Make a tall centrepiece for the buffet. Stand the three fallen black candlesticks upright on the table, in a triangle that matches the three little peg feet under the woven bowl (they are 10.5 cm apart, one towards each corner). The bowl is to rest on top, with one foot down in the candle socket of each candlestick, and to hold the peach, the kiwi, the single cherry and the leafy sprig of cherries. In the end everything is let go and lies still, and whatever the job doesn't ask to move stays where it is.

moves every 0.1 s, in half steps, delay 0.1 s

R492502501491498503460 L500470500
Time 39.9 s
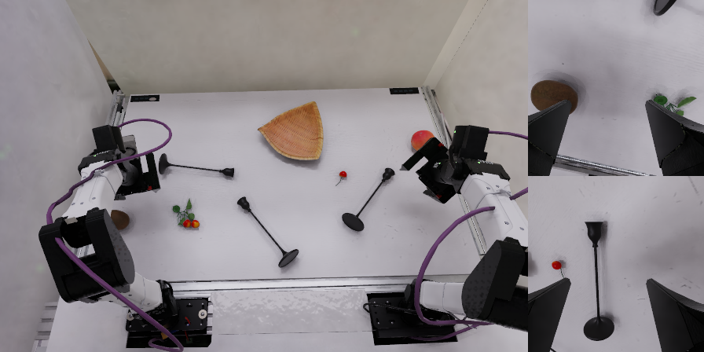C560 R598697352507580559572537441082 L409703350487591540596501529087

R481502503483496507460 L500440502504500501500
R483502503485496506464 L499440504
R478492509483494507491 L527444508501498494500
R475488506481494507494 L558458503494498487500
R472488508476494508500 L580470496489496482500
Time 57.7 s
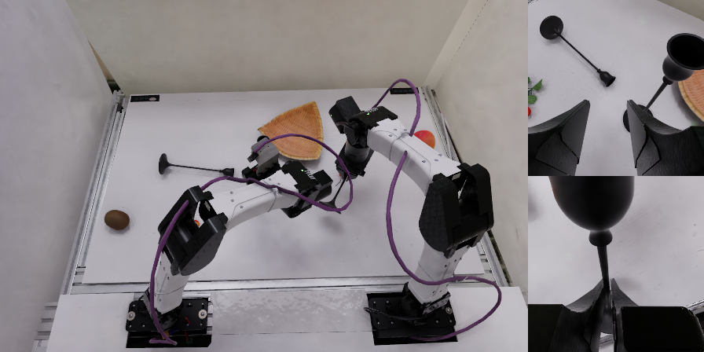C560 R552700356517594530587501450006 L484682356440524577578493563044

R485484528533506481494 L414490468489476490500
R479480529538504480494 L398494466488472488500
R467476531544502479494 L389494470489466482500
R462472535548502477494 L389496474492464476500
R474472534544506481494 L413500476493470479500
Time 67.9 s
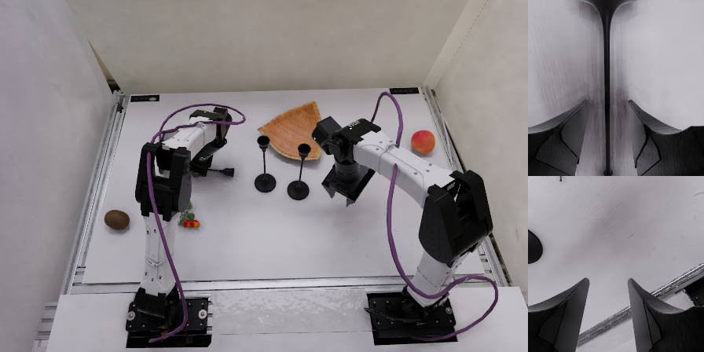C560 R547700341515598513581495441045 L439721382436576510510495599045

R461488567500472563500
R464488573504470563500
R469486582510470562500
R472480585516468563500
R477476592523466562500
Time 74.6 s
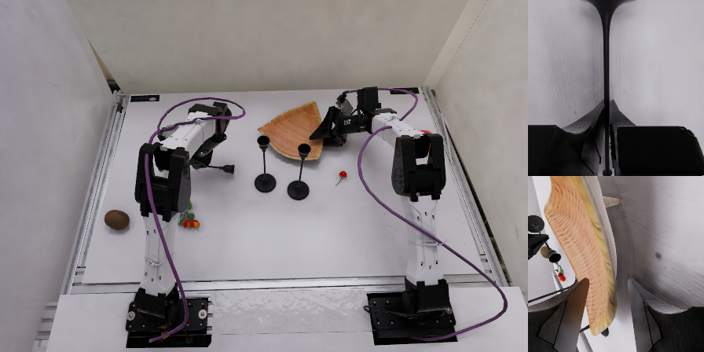C560 R537721404418549529553584510045 L441713381440579509509495600006

R495492517506504499500 L536418475502502472495
R496492514 L547436459498502463495
R497494508 L562450453497504453495
R499496504 L571460450500506447495
L577470447499508445495
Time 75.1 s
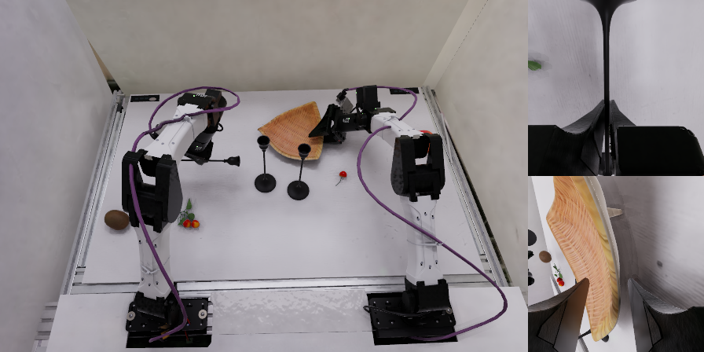C560 R536720406418548532554584511045 L449701374460591510507492599006

L583474450499508443495
L590478456501510441495
L594482454501510441495
L596482456501510439495
L595480460503510440495
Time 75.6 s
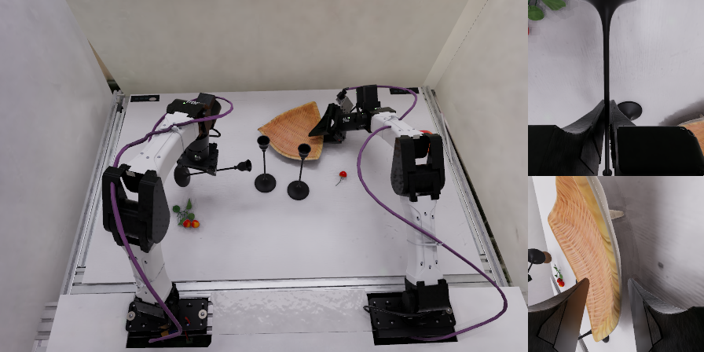C560 R536720406418548532554584512045 L461697362487599507508493599006

L595480464504508438495
L594480466504508438495
L596478469504508436495
L599478473504508436495
L599476477504508434495
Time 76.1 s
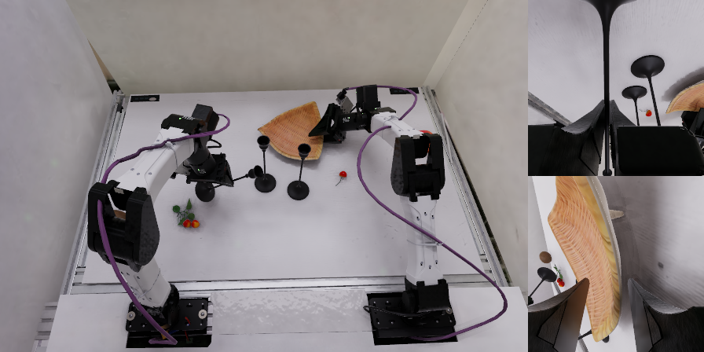C560 R536720406418548532554584512045 L475694351522597505509493599006

L600472479504508434495
L600470483505506432495
L600466485505506432495
L599464489503508432495
L598464493501508429495
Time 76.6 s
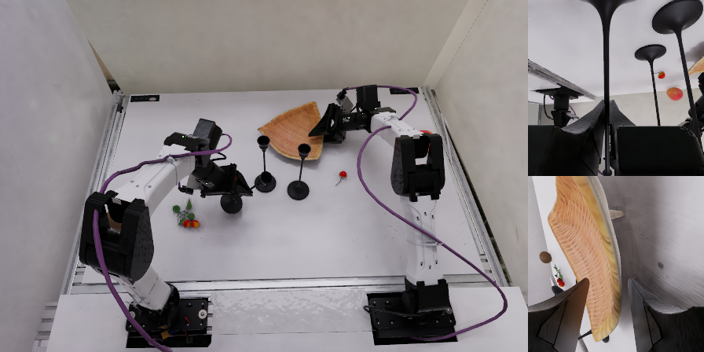C560 R536720406418548532554584512045 L487694345548587502510492599006

L595468499499510431495
L587472502496510437495
L574474506495510444495
L563486510494508450495
L553496510491508456495
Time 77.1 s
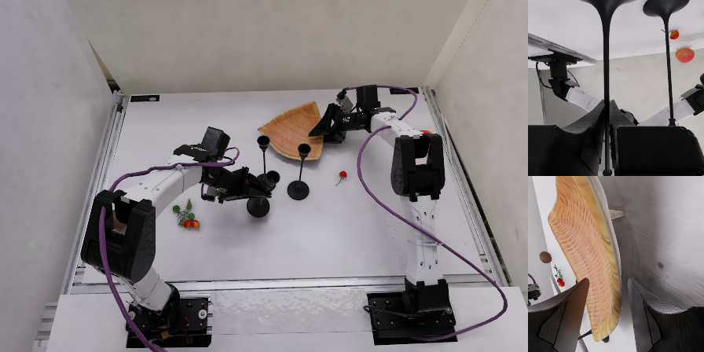C560 R536720406418548532554584512045 L498691344570571498512491599006

L545500511492508462495
L541496511493508465495
L533496509494506471495
L525500508494504477495
L519506505493504481495
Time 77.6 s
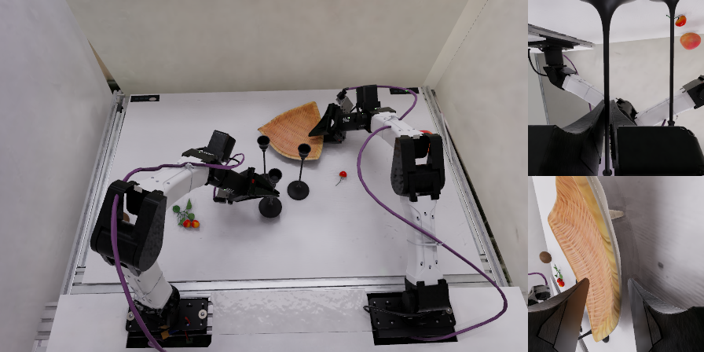C560 R536720406418548532554584512045 L503693345577563495512493599006

L515510504492504485495
L514508502494504485495
L514502502494504485495
L514498502496504485495
L514496502496504485495
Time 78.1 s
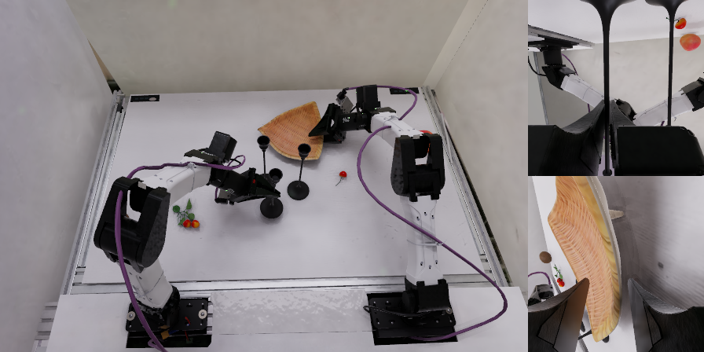C560 R536720406418548532554584512045 L503694345577563494512494599006

L514496502496504485495
L514496502496504485495
L512496500496504485495
L508494499498504488495
L506492499499502492495
L502494498
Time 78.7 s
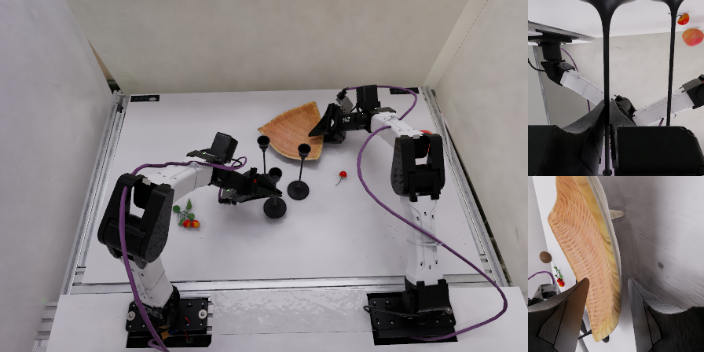C560 R536720406418548532554584512045 L505694346581558492513495599006

hold
hold
hold
hold
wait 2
R508506499500500500480 L498514498496500501495
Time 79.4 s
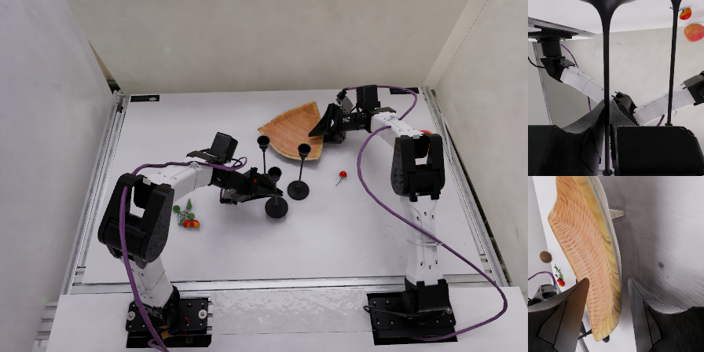C560 R536720406418548531554584511043 L505694346582557492513495599006

R514510500500500500480 L498526498491500503495
R518514501500500500460 L498534498489500504495
R516516501500500500474 L498538498489500506495
R516512501502500500484 L498530498491500505495
R514506502502500498493 L498524498493500503495
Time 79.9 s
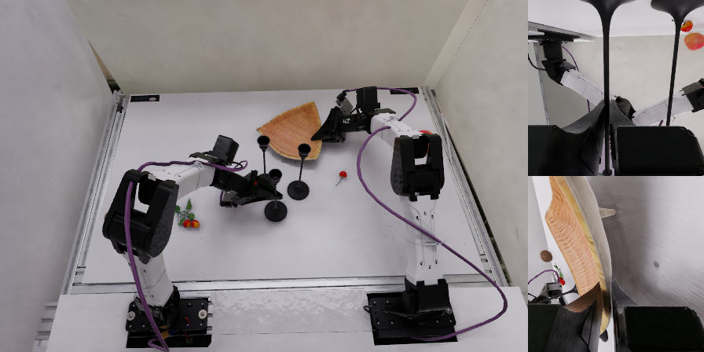C560 R537721406418548530553584510008 L504699345581558489513501599006

R512504502502500498493 L498516498495500503495
R512504502503500496493 L498512498
R512504504 L498512500495500503540
R512504504 L498512500495500503540
R510504504 L498512500495500503534
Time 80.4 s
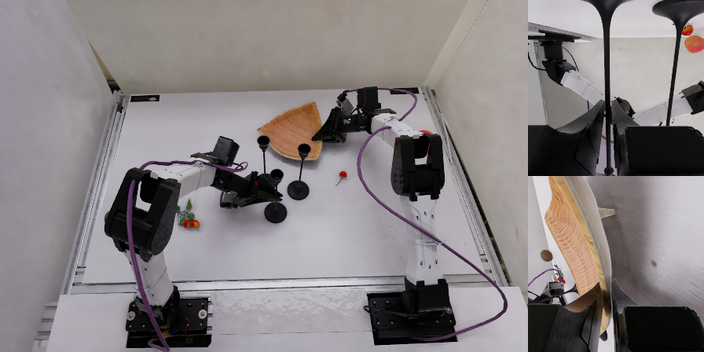C560 R537721406417548530553584510008 L505700345581558488513502599042

R510504504 L498510500
R507504505 L498506500
R505502505
R503502505
R504474503502502498493
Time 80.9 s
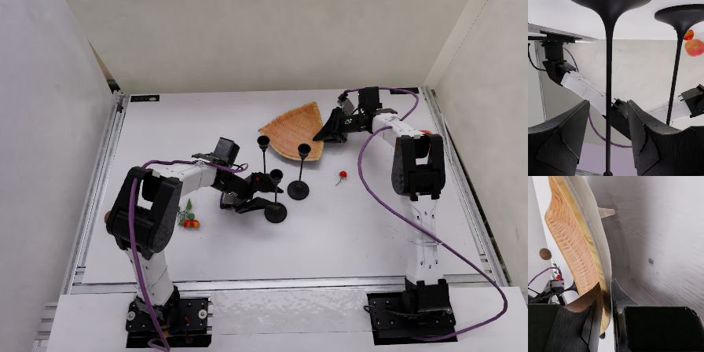C560 R538722406417548530553584512008 L504701345580558487513503599044

R502442502
R502428502
R492390499500504498493 L486464514508498499500
R480352497502506500493 L472430524515498496500
R480358499506506501493 L474430524517498497500
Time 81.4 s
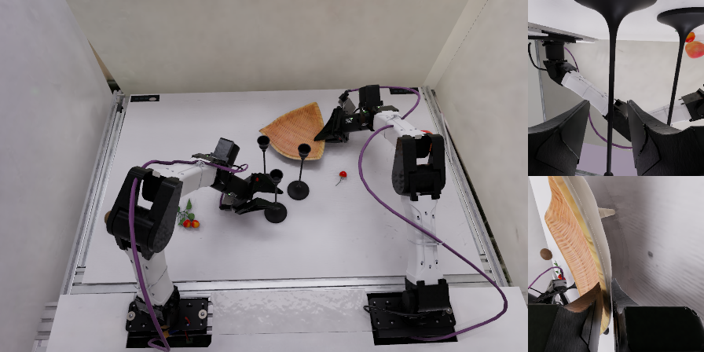C560 R539718404420552528556583505008 L503699345580559486513505599044

R474338498505510505493 L468422521517498497500
R478358501509508506493 L478440509515500496500
R475356494505510507493 L475444504511502498500
R469350489503512507493 L469444503509500497500
R469366489503510507493 L473446506511500498500
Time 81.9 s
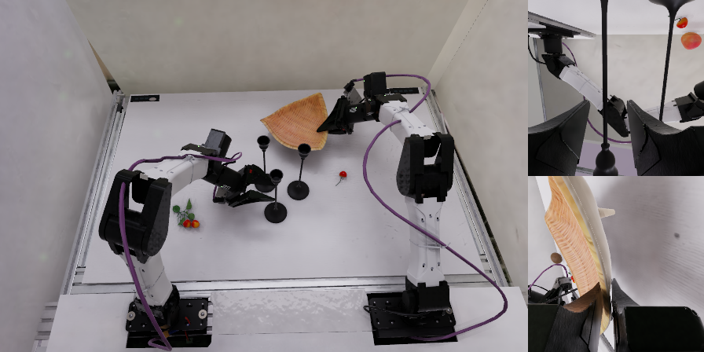C560 R539706404423555532557582498008 L499693348580559489512502599044

R467354479501514508493 L457450503513500506500
R465346468499518508493 L444454497516502515500
R470366471499516508493 L450462498516502513500
R471378467499514508493 L450468498516500515500
R469384463499514508493 L450490486515502523500
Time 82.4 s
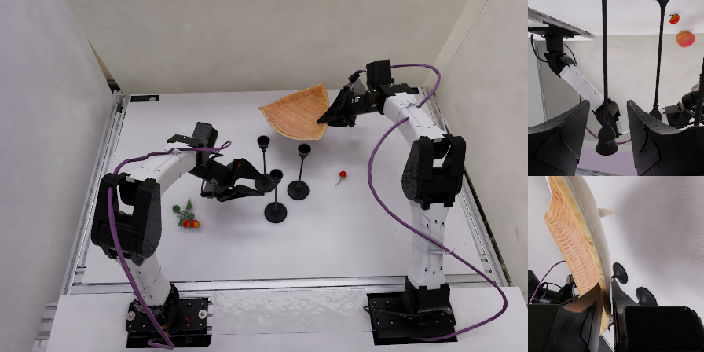C560 R537691401425555536556582492008 L492688348578562491511500599044

R469388451495518505493 L441508478513502530500
R469378442495522505493 L433518475515502535500
R465362438501522506493 L427522476514502539500
R464354436509524509493 L423526472512504540500
R466360436511524510493 L424530470510504542500
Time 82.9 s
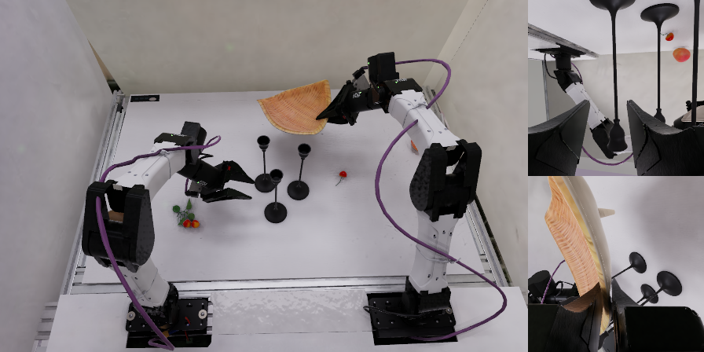C560 R534677391431559542556580479008 L482691346565576495513496599044

R467376430511524510493 L422530469510504542500
R468386432515524510493 L420528467510504542500
R469396428515526510493 L420524469512506542500
R472402423519524511493 L416522470512506542500
R472404423522524512493 L416520470509506544500
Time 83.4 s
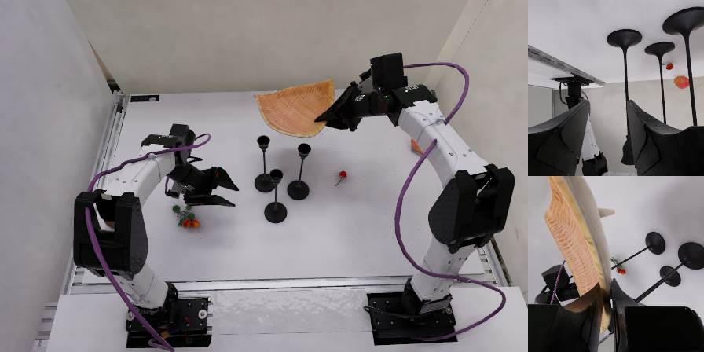C560 R530665375437559550554580473008 L471694343548588498515494599044

R474408423524524512493 L414520470507506544500
R476414423528524515493 L414518468507506546500
R478420424530524517493 L412516468507506546500
R480426424530522517493 L410514468505506545500
R482430424531522521493 L410512470505506545500
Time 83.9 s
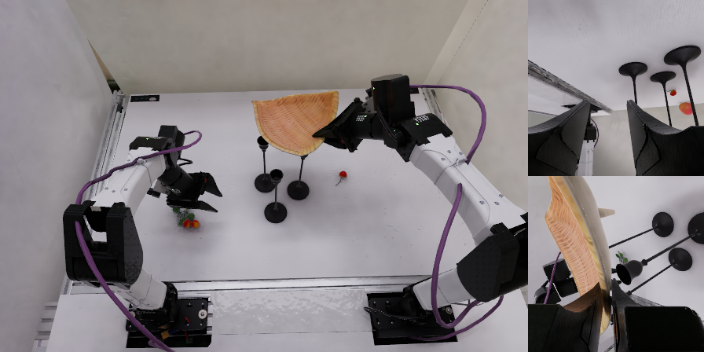C560 R527660359442556559551581473008 L460696340530595501518493598044

R481430426535522524493 L410514470505506545500
R483434426536522526493 L410514470505506545500
R482428432536520528493 L419520477506506541500
R484422447536520530493 L430522485508506538500
R486422461533518532493 L443526491509506532500
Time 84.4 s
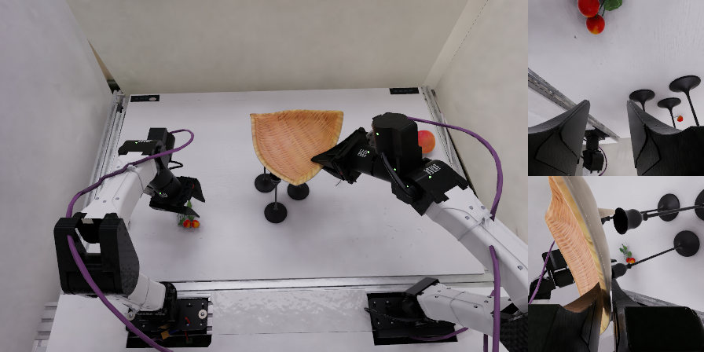C560 R524657341443546568546586480008 L449699337511599502522495598044

R488428476530518529493 L452524496510506526500
R488448496523514524493 L463522504509504520500
R486460510515512521493 L468522507508502515500
R487470516511510518493 L475524504506502513500
R485476516510508516493 L477526502504500513500
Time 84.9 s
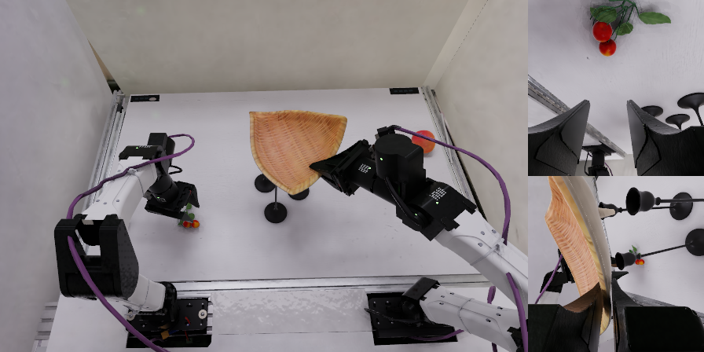C560 R523656338446540574542589482008 L446703336504600503524496597044

R482478513508506515493 L478528501502500511500
R482480513508504513493 L480526501502500511500
R480480511508504515493 L480528501500500510500
R482476511510502516493 L480528499500500510500
R482470509512502516493 L480522501500500510500
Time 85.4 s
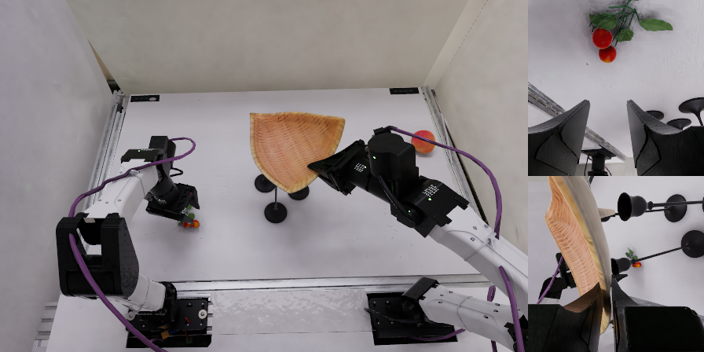C560 R522659339447543573544588480008 L446705336504600503524496597044

R485466508512502516493 L480518499500500510500
R485462506512502516493 L480514501502500511500
R485462506511502518493 L480514499500500510500
R485462504513502518493 L480512499502500511500
R485460504513502518493 L480512497500500510500
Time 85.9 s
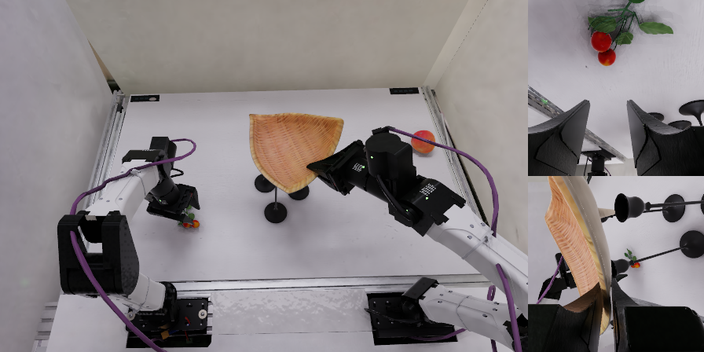C560 R522659340447543573543588479008 L445706336503600503524497597044

R487462504512502516493 L482510497501500508500
R491462505512502514493 L488506500501500506500
R497466506510502512493 L491502503
R499474504509502507493
R500484500506500503493
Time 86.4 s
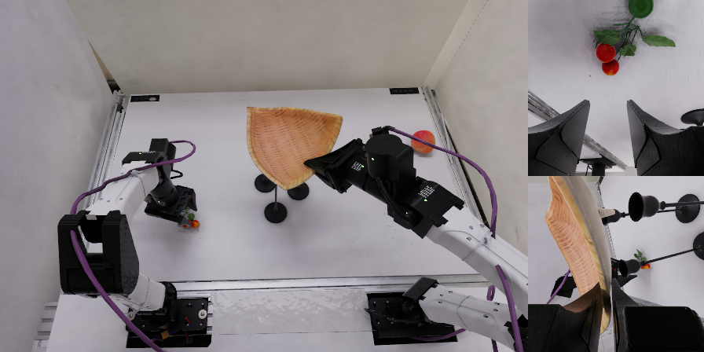C560 R520655340445536575537591483008 L443708336499600503525497597044

hold
R500506500
R500508500
R500506500
R500506500
R500506500
R500506500
R500506500
R500506500
R500506500
R500506500
R500506500
R500506500
hold
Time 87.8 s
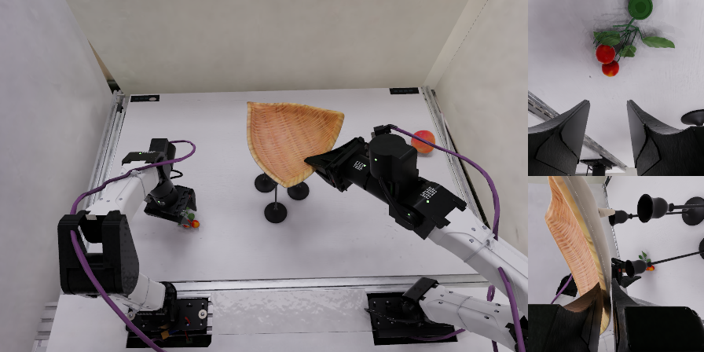C560 R520654341445535576537592484008 L443708336499600503525497597044

hold
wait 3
R498510502498502502493
R495518503496502501493
R493526505494504501493
R491526505494504501493
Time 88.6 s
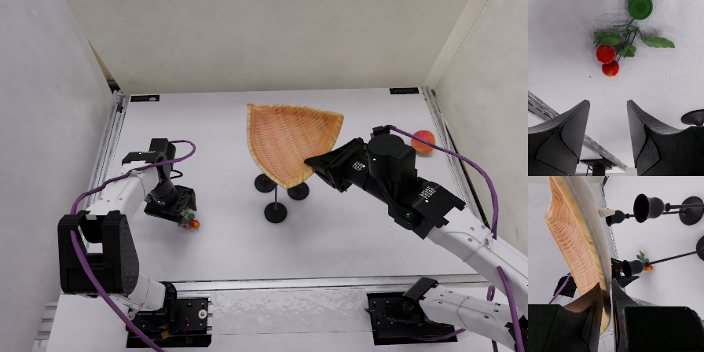C560 R520657341446537575538591483008 L443708336499600503525497597044

R491520505494504501493
R491514505495504503493
R491512505497504506493
R491514505497504506493
R491512505497504506493
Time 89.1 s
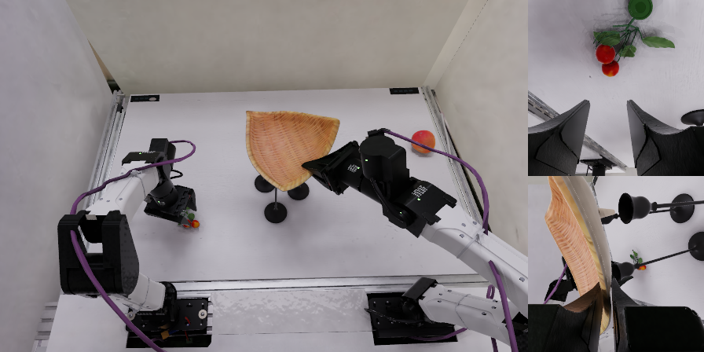C560 R519662341447542574540589479008 L443708336499600503525497597045

R493504505499504506493
R493498505501504506493
R495494505501504506493
R495494503501504506493
R495494503501504506493
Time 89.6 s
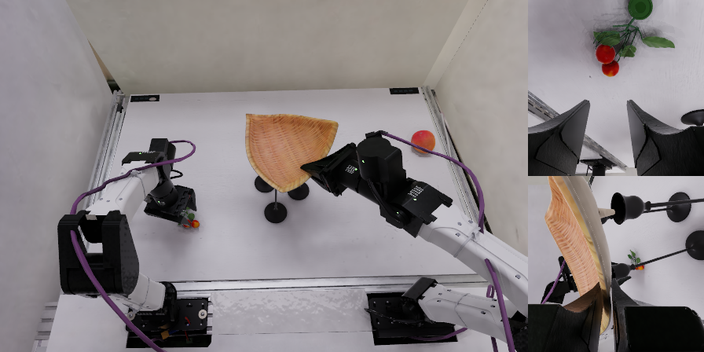C560 R519662341447542574540589478008 L443708336499600503525497597045

R495494503501504506493
R495494503
R497496504
R500496502
hold
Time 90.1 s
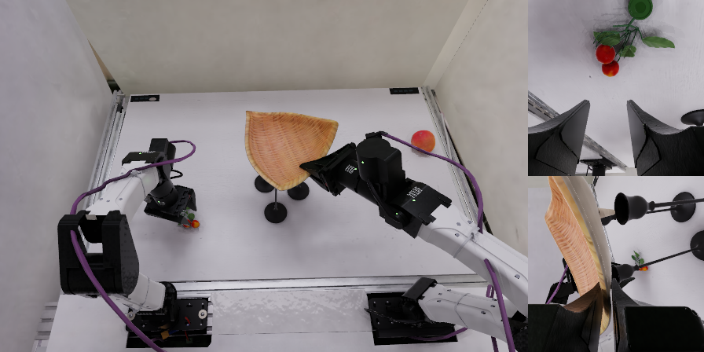C560 R518661342447540575537590478008 L443708336499600503525497597045

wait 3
R498512502496500497493 L502522502
R495520503495498495493 L502542502
R495520505495500495493 L502544502
R495520503495500495493 L501556494
R498514502 L502556490
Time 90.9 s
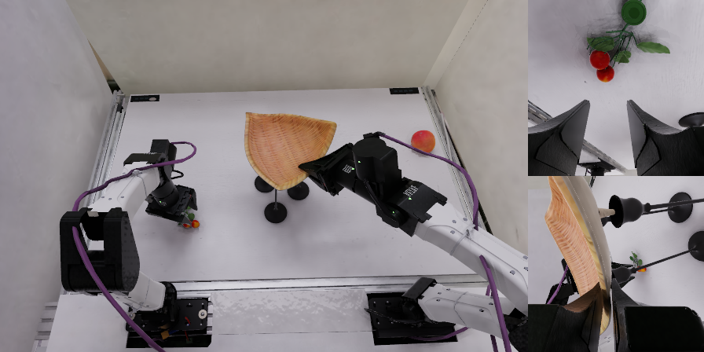C560 R518664342448543574539589476008 L443711337499600504525496597045

R498512502 L502554490
R499512504496500497493 L502550490
R499510504 L501538492
R500508502 L502534490
R500502502 L502532488
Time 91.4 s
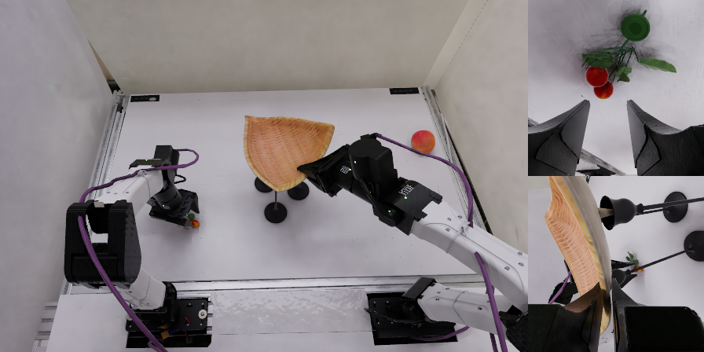C560 R517666343449545573540588474008 L443717338499600505525495597045

R500502502 L502536484
R500504502498500498493 L503538482
R500506502 L503538482
R500504502 L503532482
L502524484
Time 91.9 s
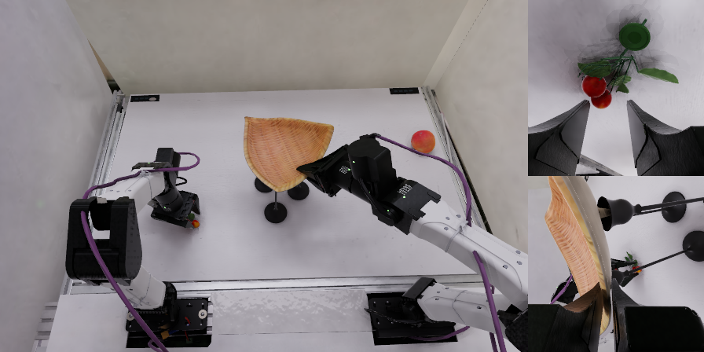C560 R517667343449545573540588474008 L443720338499600505525495597045

L501520484
L501518482
L501518482
L503518480494502499500
L503516482
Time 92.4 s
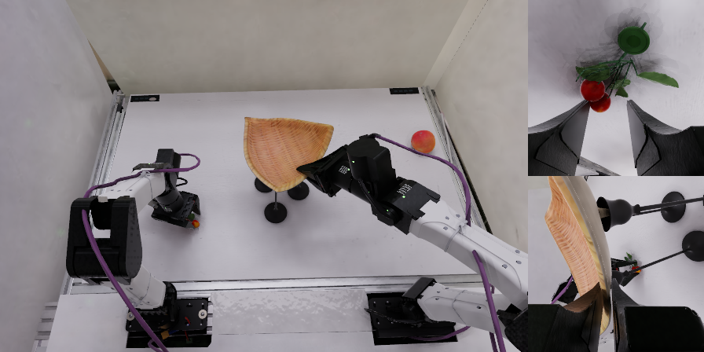C560 R517667343449546573540588474008 L443722337499600504525496597045

L502510488
L501504496
hold
hold
hold
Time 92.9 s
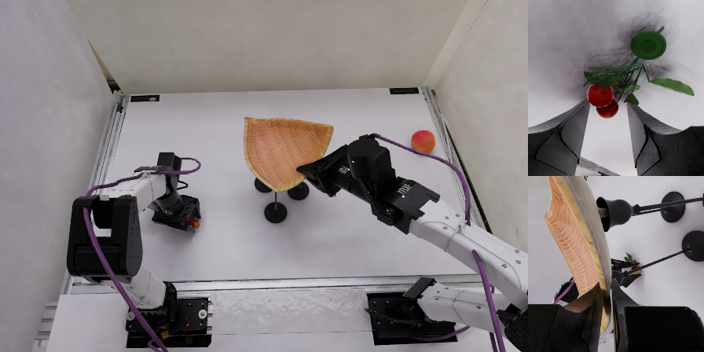C560 R517667343449546573540588474008 L443723336499600503525497597045

hold
R502498500500500500538 L500498498500500500460
R500498500500500500538 L500498498500500500460
R500498500500500500533 L500498500500500500468
L500498500500500500481
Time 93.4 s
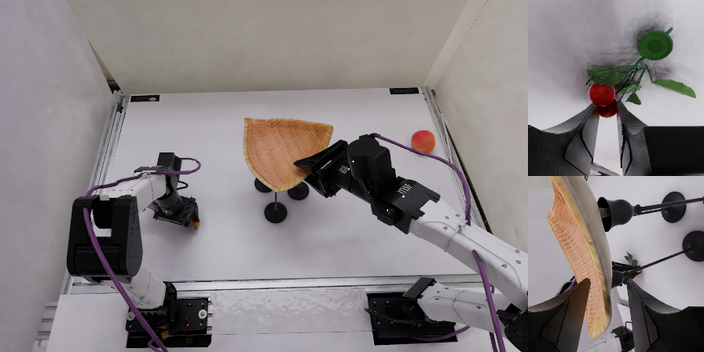C560 R517667343449545573540588474045 L443723336499600503525497597020

L500498500500500500481
R502504498 L500498500500500500481
R502504498
R502504498
R502504498
R510488485507500505500
R520470473515500510500
R533460459524500516500 L499470508504500501490
R538458449531498521500 L500440512508500501490
R529472460527498519500 L499430516508500499490
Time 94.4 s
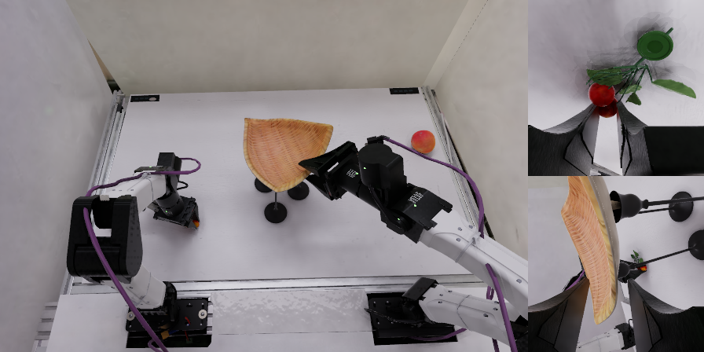C560 R521661338446535577534592482045 L443722336499600503525498597020

R539492482525500506500 L505406521512500500490
R552504502523502496500 L511400518510502502490
R563516510522504489500 L517402509
R569528523515504480500 L523400510506502503490
R560536530509500471500 L529400511506502501490
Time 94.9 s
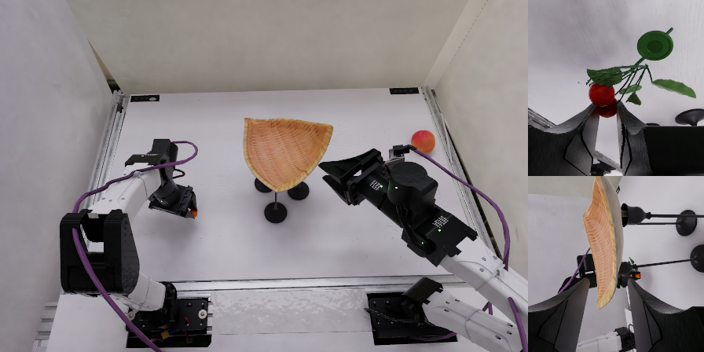C560 R532659338450523584532595493045 L445706339500600509527491596020

R557548539502498464500 L533398511508500501490
R557556539496496459540 L535396512510498502490
R559552536494496459540 L537396512512498502490
R560540532498494461531 L537398510514498502490
R562536532498494461505 L537398510516496502490
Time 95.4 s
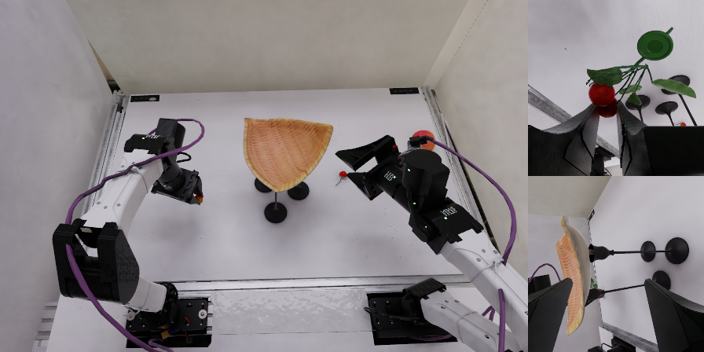C560 R546667348462533586550586489085 L453690343501599515530485594020

R564540532496492461500 L537398510518496503490
R563540534494492463500 L535398510520496503490
R565540535492492462500 L537404512520494503490
R566540533492492462500 L538412514520494503490
R568538533492492462500 L540418516518494503490
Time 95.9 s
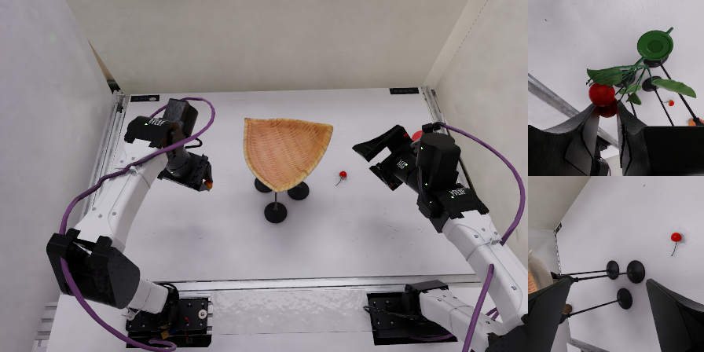C560 R562674357474545586568571483087 L463672344503597526533475591020

R570538533490492464500 L541420521520494503490
R572538534490492464500 L541424523520492501490
R574538534490492464500 L543428525520492499490
R551530520492492472500 L529446521516492501490
R551530520492490472500 L533446523516492499490
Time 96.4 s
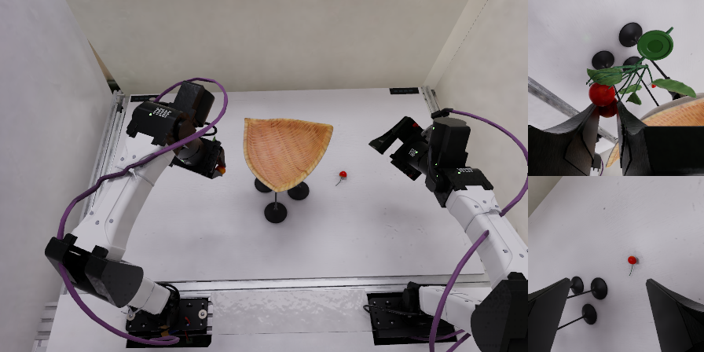C560 R576680364484554583580556478087 L472659347505593536533464588020

R557530523490492472500 L540444527519492497490
R574532532489494468500 L554436533523494496490
R582538535487494466500 L565434537526494492490
R582540531486492463500 L569436539524492490490
R582540529486492463500 L570440542524490490490
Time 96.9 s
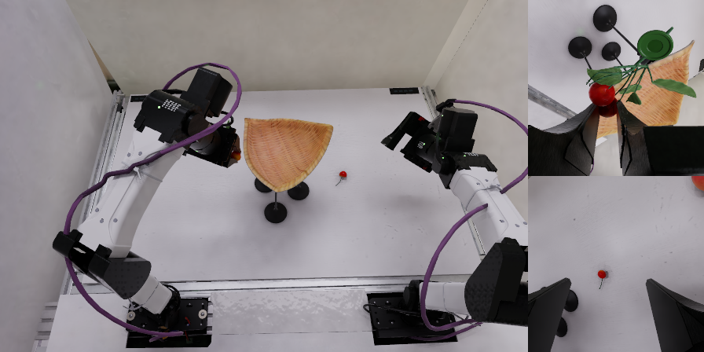C560 R590686371493561579589540477087 L484648350511588546532453582020

R560528518488494472500 L549456536517490493490
R562530518488494472500 L553464535518490491490
R564530518486494472500 L559468538516492490490
R579534527485494467500 L576462542520492487490
R566532519488496474500 L567466539518494489490
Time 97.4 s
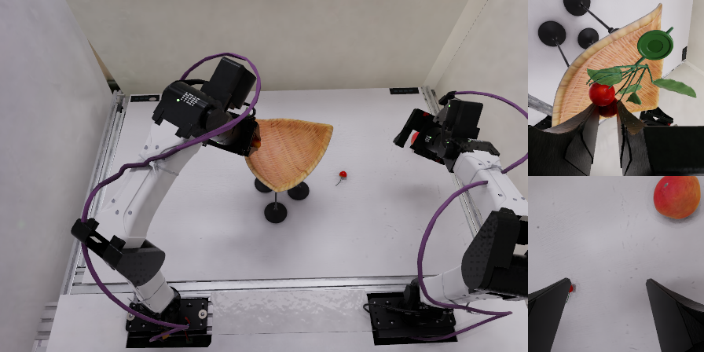C560 R601690377501566575594525477087 L495644354515585551529447580020

R566536517486496473500 L553490539511492492490
R568536519486494473500 L544504543509492495490
R578536531485494469500 L547514546507492497490
R564530520488496476500 L542508541509494497490
R549532520489496478500 L533506536509494497490
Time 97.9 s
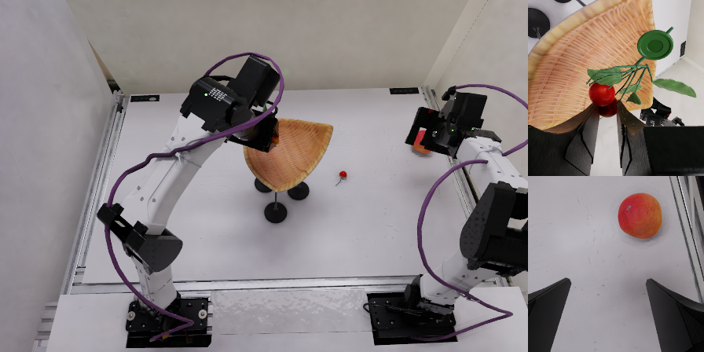C560 R614696382511570570597508477087 L503650358514587548529450582020

R539528522493494483500 L519498531511492498490
R538526530495494483500 L515494531511492498490
R536526530496496485500 L515498531511494498490
R527518519500498490500 L516496529511494498490
R522514514501498492500 L514490525511496498490
